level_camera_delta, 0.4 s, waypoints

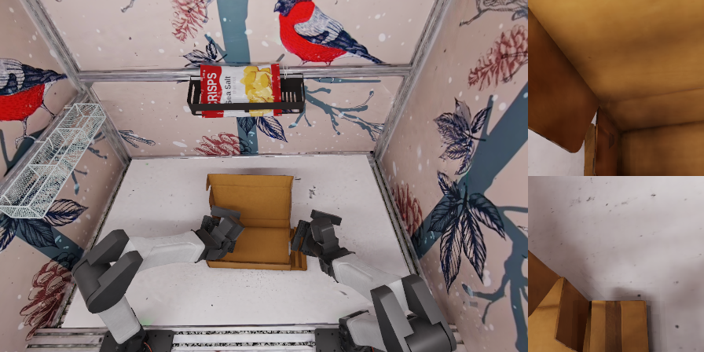R 113 855 416, -21 66 72, 93 36 -6, 67. L -188 860 439, -17 66 73, 94 32 -8, 74. Camera 887, -1 76 65, 100 2 0

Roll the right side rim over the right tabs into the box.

R498509502500500500495 L500502498498500501501
